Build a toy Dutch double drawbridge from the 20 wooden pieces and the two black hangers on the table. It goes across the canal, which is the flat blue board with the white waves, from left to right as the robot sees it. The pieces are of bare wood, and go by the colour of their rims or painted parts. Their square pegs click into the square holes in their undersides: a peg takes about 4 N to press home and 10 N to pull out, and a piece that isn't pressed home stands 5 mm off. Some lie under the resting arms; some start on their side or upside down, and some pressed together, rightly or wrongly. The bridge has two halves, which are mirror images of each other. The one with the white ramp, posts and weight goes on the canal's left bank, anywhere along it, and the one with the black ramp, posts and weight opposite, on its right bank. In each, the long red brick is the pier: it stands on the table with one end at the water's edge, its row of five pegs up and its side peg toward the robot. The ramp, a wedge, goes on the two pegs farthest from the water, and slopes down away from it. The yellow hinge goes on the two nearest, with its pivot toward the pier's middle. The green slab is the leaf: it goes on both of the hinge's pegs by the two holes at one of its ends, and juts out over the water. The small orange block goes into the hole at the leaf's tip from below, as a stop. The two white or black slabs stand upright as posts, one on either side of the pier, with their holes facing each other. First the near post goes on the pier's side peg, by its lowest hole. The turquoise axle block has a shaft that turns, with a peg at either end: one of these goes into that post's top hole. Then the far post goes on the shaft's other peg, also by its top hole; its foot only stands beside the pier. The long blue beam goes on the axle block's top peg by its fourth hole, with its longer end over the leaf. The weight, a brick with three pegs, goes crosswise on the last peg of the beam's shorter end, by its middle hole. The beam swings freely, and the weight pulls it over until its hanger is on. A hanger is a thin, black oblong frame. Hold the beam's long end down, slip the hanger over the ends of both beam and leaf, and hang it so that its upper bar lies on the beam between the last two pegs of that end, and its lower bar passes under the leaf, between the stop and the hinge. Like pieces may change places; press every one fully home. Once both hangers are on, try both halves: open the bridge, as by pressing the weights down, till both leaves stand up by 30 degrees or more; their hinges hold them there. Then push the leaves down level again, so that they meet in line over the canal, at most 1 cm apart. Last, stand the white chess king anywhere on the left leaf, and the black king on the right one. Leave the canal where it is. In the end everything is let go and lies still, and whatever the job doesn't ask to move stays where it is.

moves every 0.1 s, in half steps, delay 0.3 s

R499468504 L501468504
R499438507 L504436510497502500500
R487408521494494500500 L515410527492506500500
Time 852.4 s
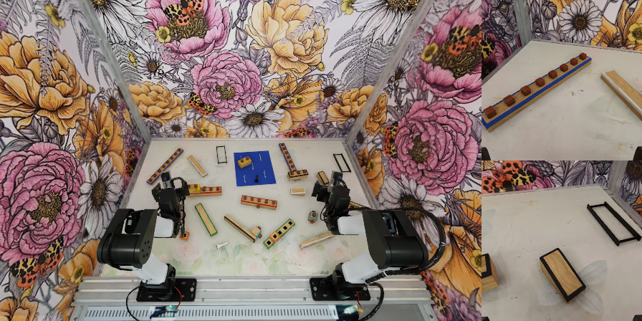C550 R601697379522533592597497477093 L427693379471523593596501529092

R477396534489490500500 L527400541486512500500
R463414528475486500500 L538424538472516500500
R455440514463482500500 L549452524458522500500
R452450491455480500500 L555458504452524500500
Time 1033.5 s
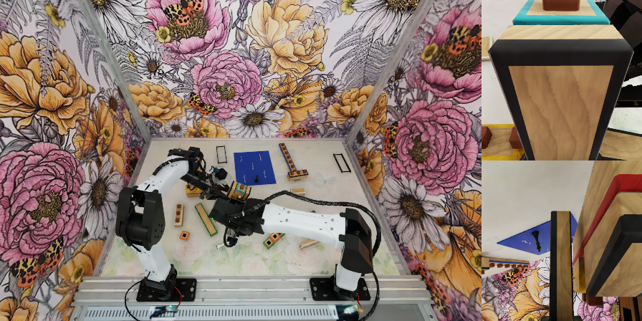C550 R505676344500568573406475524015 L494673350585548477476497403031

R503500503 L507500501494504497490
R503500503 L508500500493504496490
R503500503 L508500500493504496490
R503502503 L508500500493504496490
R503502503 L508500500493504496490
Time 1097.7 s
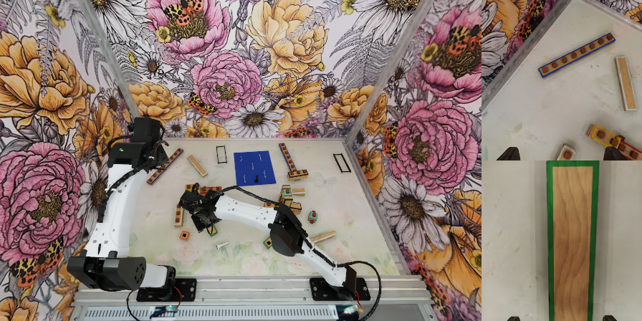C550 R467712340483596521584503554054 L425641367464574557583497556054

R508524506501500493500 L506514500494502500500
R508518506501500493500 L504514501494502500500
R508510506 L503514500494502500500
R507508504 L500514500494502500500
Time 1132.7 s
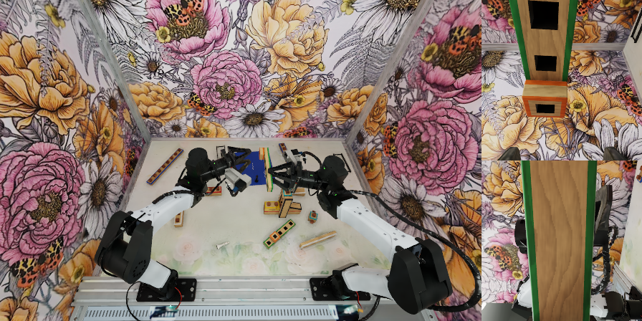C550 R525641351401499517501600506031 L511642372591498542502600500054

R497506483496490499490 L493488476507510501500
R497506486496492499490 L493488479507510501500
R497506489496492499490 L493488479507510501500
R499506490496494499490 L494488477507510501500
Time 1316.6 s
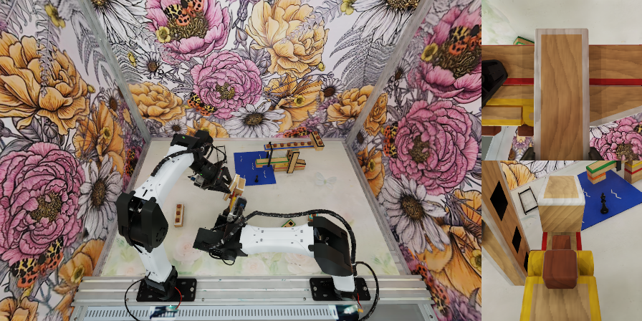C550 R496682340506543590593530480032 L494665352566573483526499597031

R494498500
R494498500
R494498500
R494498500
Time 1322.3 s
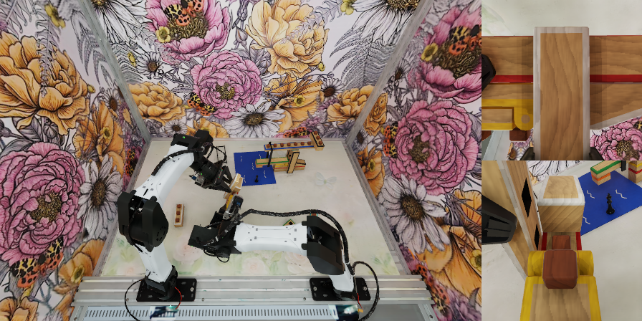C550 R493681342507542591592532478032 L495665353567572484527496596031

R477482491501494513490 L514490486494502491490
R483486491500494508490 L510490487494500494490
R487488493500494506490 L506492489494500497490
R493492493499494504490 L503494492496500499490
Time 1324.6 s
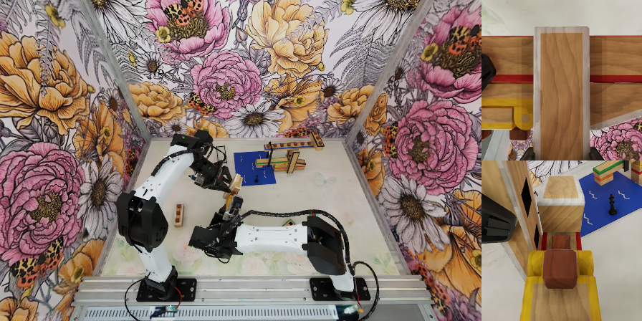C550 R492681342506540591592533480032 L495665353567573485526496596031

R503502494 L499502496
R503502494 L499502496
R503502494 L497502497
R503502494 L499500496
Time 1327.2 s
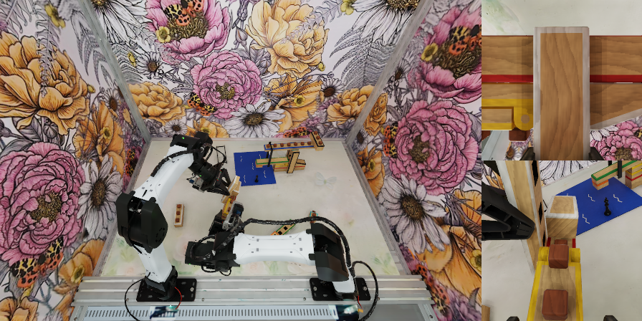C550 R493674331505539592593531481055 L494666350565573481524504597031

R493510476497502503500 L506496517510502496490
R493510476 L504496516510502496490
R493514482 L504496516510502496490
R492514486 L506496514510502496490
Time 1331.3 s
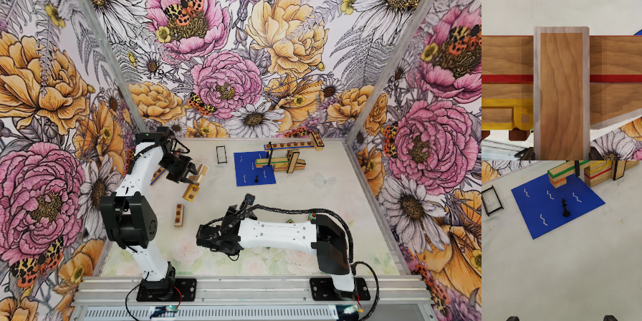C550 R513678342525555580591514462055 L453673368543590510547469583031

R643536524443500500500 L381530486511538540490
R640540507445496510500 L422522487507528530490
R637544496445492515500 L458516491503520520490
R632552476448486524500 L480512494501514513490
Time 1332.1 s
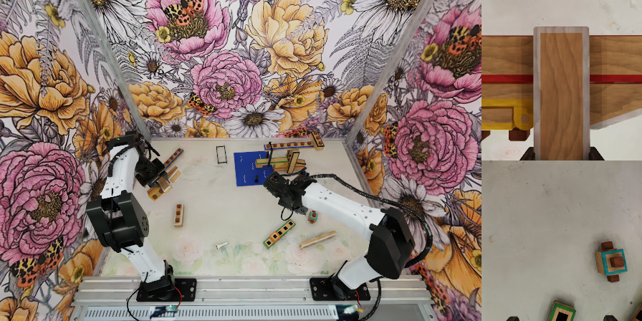C550 R566690348533588535586487451055 L427678367523596513570474567031

R520566492494474531500 L493508496500502506490
R494546508503478523500 L493508496500502506490
R484522518507482516500 L494508497500502506490
R484502524511488511500 L493508496500502506490
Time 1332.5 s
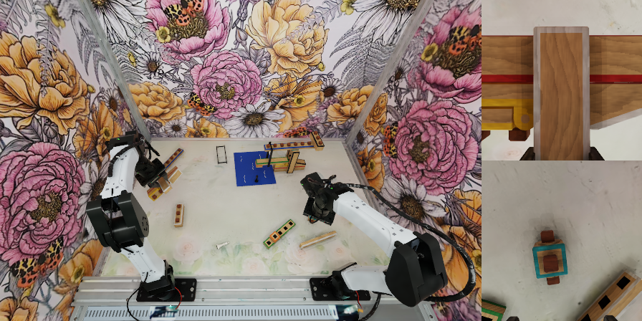C550 R581700339519596520589492456055 L427678367523597513571475566031

R489500520511492509500 L493506496500502506490
R493500516510496507500 L493506496500502506490
R496500513507498507500 L493506496500502506490
R496500510507498507500 L494506497500502506490
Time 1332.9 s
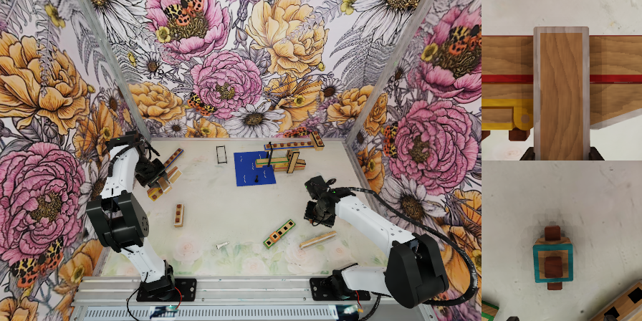C550 R580703340513597521592496462055 L427678367523597513571475566031

R496500510507498507500 L494506497500502506490
R497500511507498504500 L494506497
R497500511507498504500 L494504497
R497500511507498504500 L494504497
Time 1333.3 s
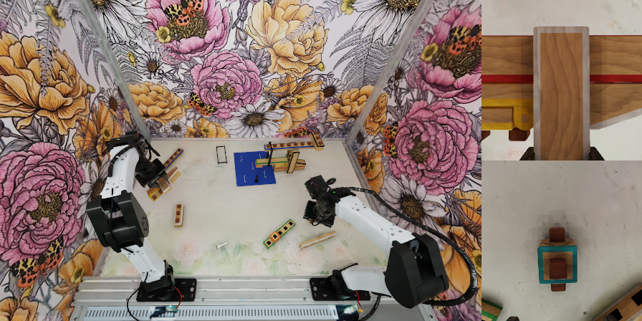C550 R579703340512597521593496462055 L426678366522597513571475566031

R497500511507498504500 L494504497
R497500511507498504500 L494504497
R497500511507498504500 L494504497
R497500508507498504500 L496504499
R500500506504500504500 L494504497
L496502499
L496502499
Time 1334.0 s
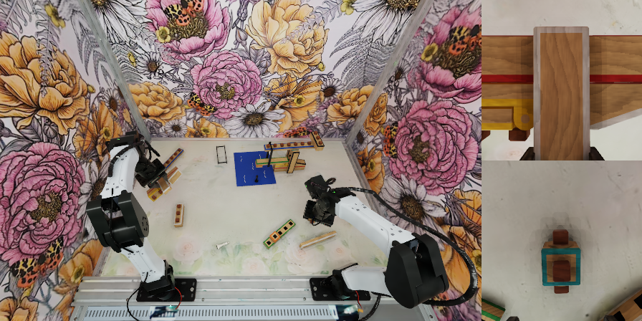C550 R579703341511597523593498463055 L426678366522597512571475566031

L497502497
hold
hold
hold
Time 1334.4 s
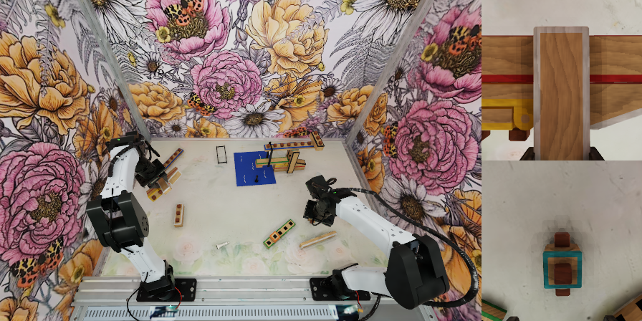C550 R579703342510597523593499463055 L426678366522597512571476566031

hold
hold
hold
hold
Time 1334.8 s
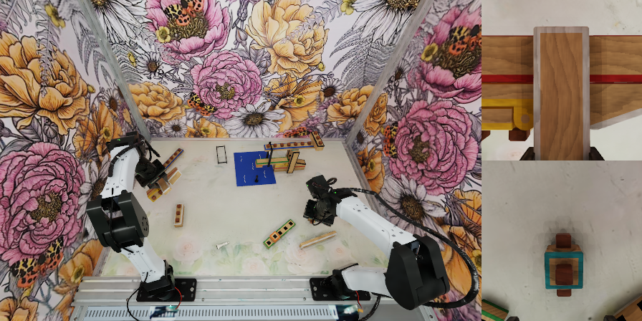C550 R579703342510597524593500463055 L426679366521597512571476566031

hold
hold
hold
hold
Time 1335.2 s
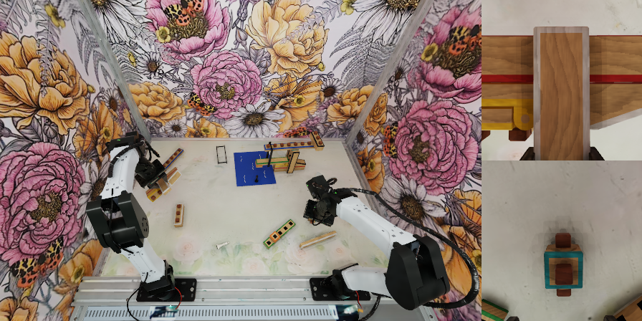C550 R579703342510597524593500463055 L426678366520597513572476565031

R501520501
R504536504501498501500
R504540504
R503536511
R497530517
R499530516
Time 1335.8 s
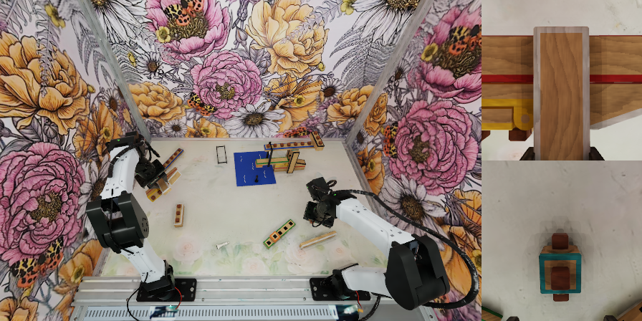C550 R580707341510597524593500463055 L426679366520597513572476565031

R499528513
R499520510
R499518510
R500520508
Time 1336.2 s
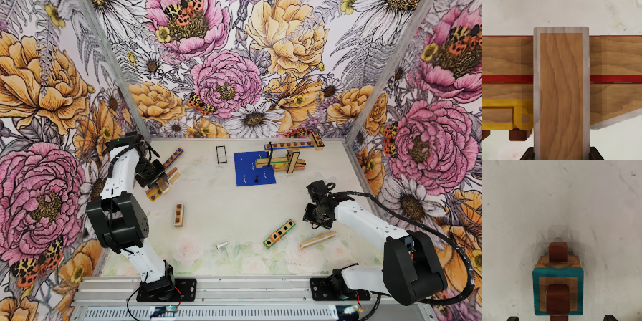C550 R580711342509596525593501463055 L426679366520597513572476565031

R500524506
R500522506
R499516504
R499510504
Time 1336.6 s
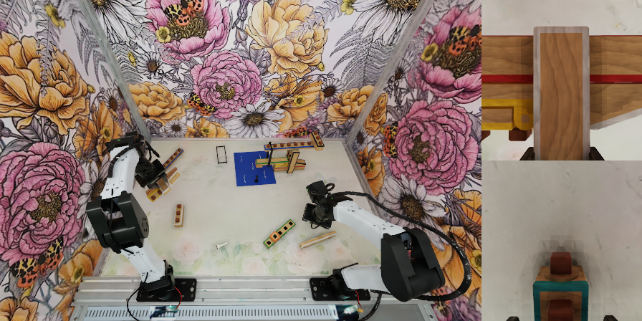C550 R581713343509596525593501463055 L426679366520597513572476565031

R499508501
R500508500
R501510499
R501508499
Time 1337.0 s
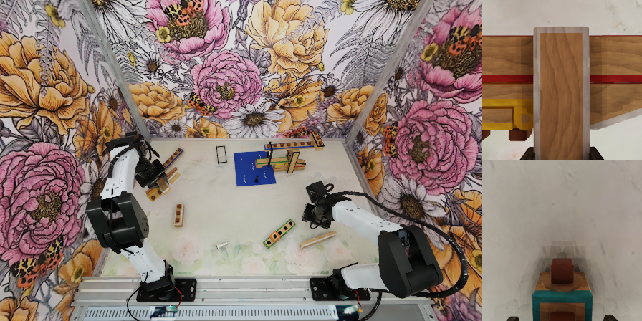C550 R580714344509596526593501463055 L426679366520597513572476565031

R501506499
R499506499
R499506499
R499506499
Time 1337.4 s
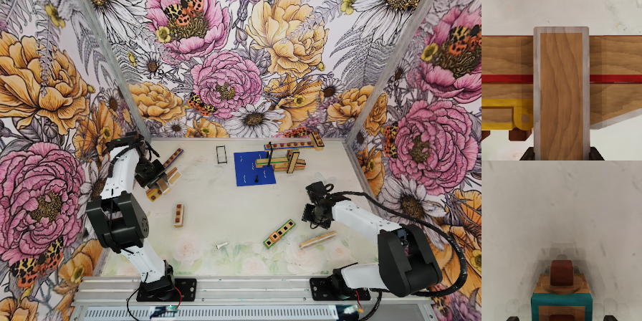C550 R581714344509596525593501463055 L426679366520597513572476565031

R499506499
R499506499
R499504499
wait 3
R500500500500500500460
R500500500500500500460
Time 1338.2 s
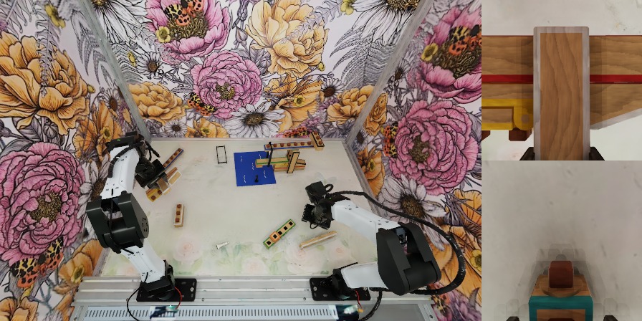C550 R581715344509596525593501463055 L426679366520597513572476565031

R500500500500500500464
R500500500500500500471
R500500500500500500471
R500500500500500500471
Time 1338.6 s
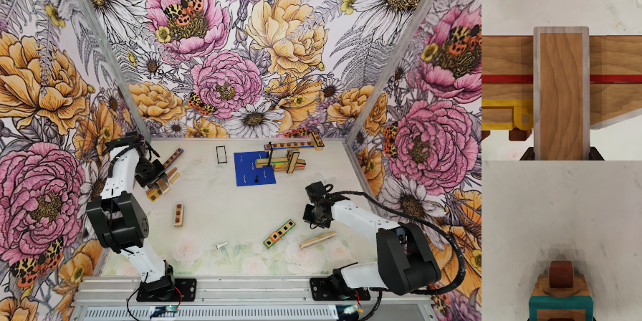C550 R581715344509596525593501463031 L426679366520597513572476565031

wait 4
R499482501 L523500509499496493490
R499466501 L545498517496492487490
R486438511500488500490 L585496529490484473490
R472414525501476501490 L614492539485476462490
R445398541503454506490 L637490539476468453490
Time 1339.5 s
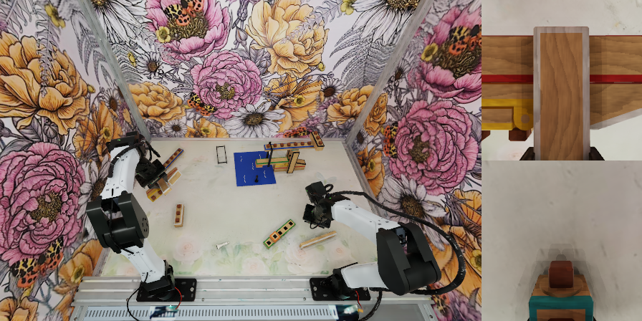C550 R581715343509597523593500463031 L428678366521597512572476565031

R424396542501434507490 L651490530468464450490
R409404537499416507490 L658486515459462450490
R402416529497408506490 L661482506453460450490
R400424524499404504490 L660480493445460453490
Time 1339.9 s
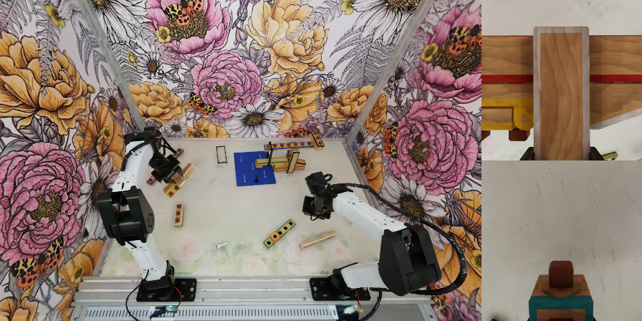C550 R574700351503596528598504479031 L447678373535593509562470572031

R395426520501402504490 L660478485438462455490
R394424515506402506490 L654478476435464460490
R392424511508402509490 L650478469432468463490
R394422504511402509490 L629480465436472470490
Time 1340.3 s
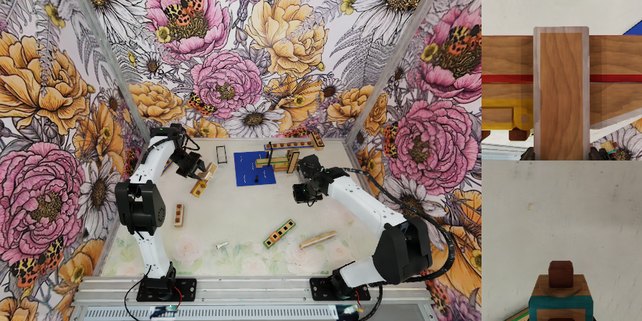C550 R559688358488595528597506523031 L471676374552585498547474584031

R394422498514402509490 L615482465441474474490
R395424491516404510490 L591488469452478480490
R397426487517406511490 L576494475463482486490
R410436483517416511490 L551496486473486487490
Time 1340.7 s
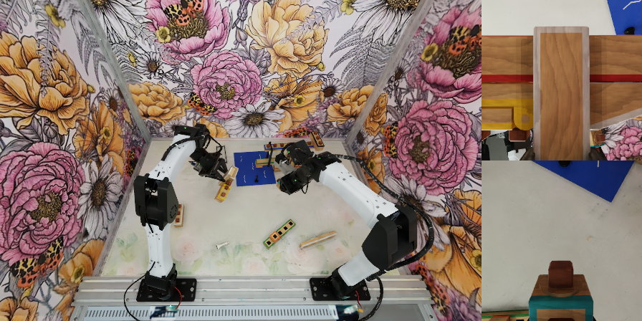C550 R543676363472593525576506565031 L493675370563576484536490593031

R419444479516426510490 L530500493480490489490
R434456479511444509490 L514500497482492490490
R442464481507458507490 L510500496483492491490
R462476484503474506490 L510498496484494490490
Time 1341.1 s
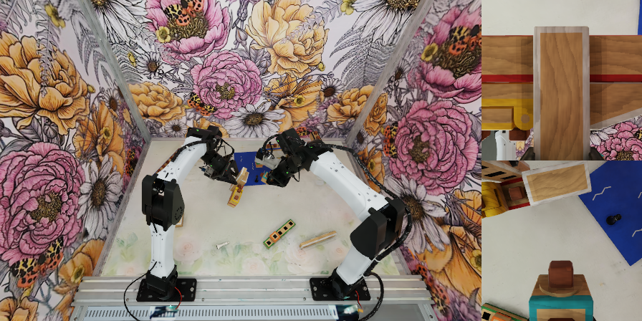C550 R529667363459589519543500590031 L501674367566573480532497595031

R477484486500484506490 L510500496484494490490
R487486487499490504490 L509500494486494491490
R490486490499492504490 L509500494486496491490
R490486493500494506490 L509498494486496491490
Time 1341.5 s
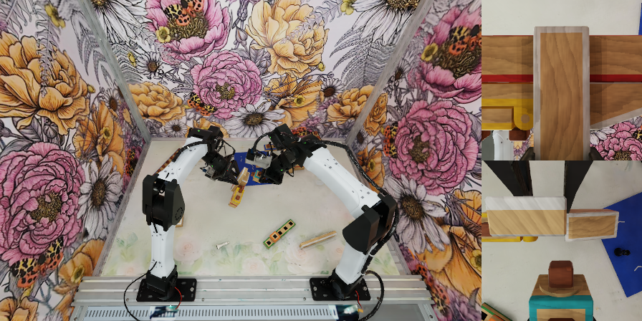C550 R523664362455588516529498596031 L502674367566572480531497595031

R490486493500496506490 L509496494486496491490
R490486493500496506490 L509496494486496491490
R490486493500496506490 L509496494486496491490
R490486493500496506490 L509496494486496491490
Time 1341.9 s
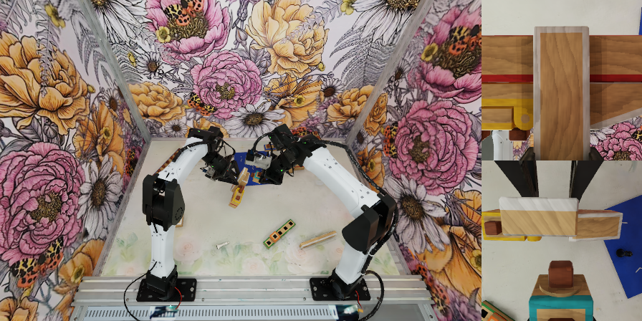C550 R523664362455588515528498596031 L502675367566572480531498595031

R490486493500496506490 L509496494486496491490
R490486493500496506490 L507496496486496491490
R492486494 L504498496489496494490
R493488496 L501498499492498497490
R496490496 L499496499
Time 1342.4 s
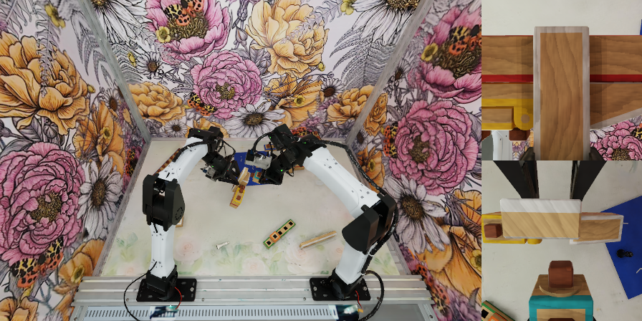C550 R522664362454588514527498596031 L503674366568570479530499595031

R496494496 L499496499
R497494497 L497496500
R497494497
R497494497
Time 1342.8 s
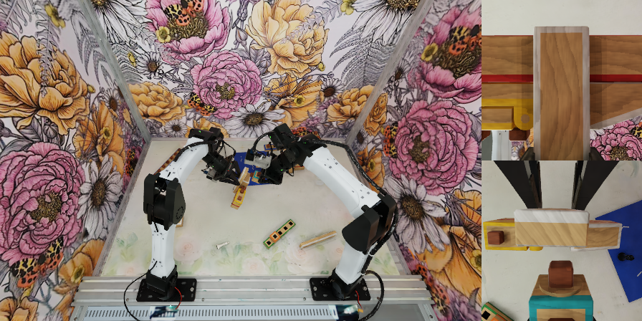C550 R522663362453587514527499596031 L503674366569569477530501595031

R497494497
R497494497
R497496497
R500496497
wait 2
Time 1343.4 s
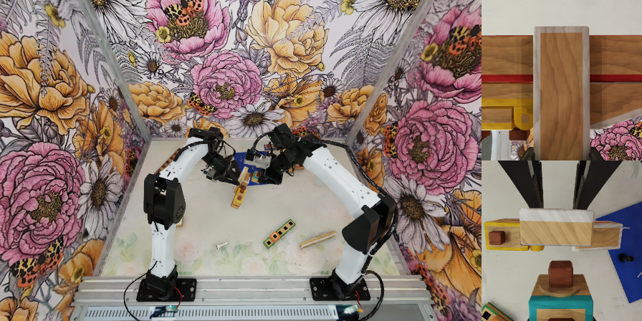C550 R521663361453587514526499597031 L503674366569569477530502596031

hold
hold
hold
L506502500503498500490
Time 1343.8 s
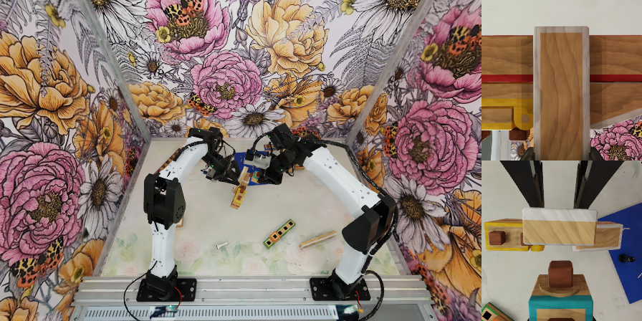C550 R521663361453587514526499597031 L503674366569568477529503596031

L510502499
L514504497504496501490
L514504497506496503490
L510502496506496503490
L508492497507498501490
L503490497508500500490
L500488497508500500490
